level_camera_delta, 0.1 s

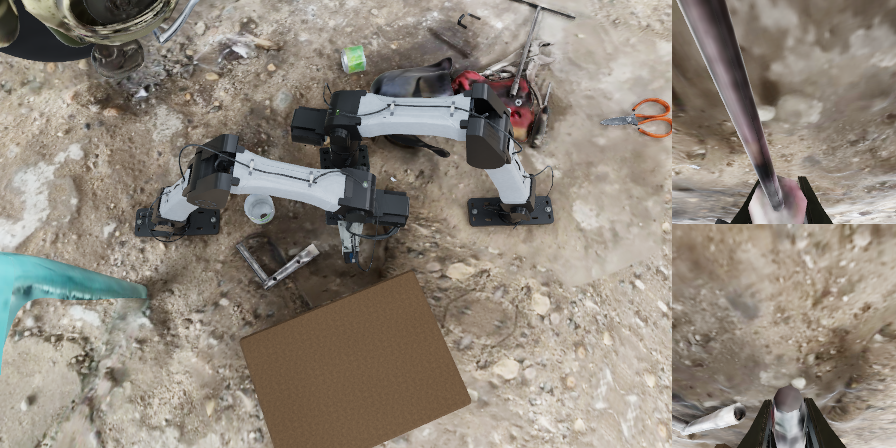R 13 939 358, 1 98 -18, 100 1 8, 24. L 19 953 295, -6 96 28, -100 -4 -6, 23. Camera 1026, -1 96 26, 100 1 0

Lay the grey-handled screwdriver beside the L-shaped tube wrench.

R500500500500500500521 L503495500500499498477
